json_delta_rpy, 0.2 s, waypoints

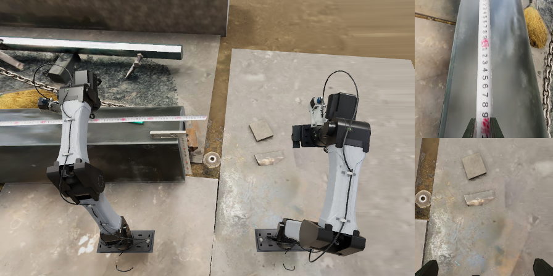R 273 -348 414, 47 0 -88, 0 -100 0, 92. L 372 478 392, 10 75 -65, 99 1 16, 15. Camera -114 -36 1091, 50 2 -87, 0 -100 -3

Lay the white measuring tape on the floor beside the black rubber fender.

{"right": {"position": {"x": 0.0, "y": 0.0, "z": 0.1}}, "left": {"position": {"x": 0.9, "y": -0.1, "z": 3.6}, "rotation": {"roll": 0.1, "pitch": -0.8, "yaw": 0.1}, "grip": 0.00}}
